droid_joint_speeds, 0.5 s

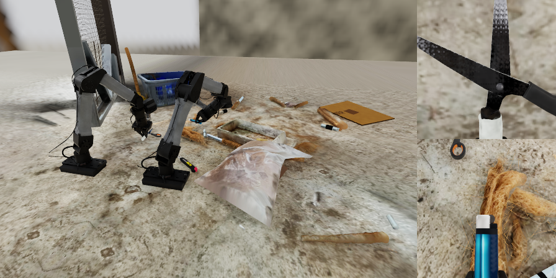R joints -24 122 99 -80 -44 -109, 380 -251 128, 13 71 -70, 98 -19 -1, 18. L joints -29 106 63 -38 -10 -37, 322 61 26, 22 7 -97, 14 -99 -4, 15. Camera -707 -560 612, 86 19 -47, 22 -98 0

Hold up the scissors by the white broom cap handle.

[0.00, 0.00, 0.00, 0.00, 0.00, 0.00, 1.00, -0.22, 0.24, 0.59, -0.34, 0.00, -0.04, 1.00]
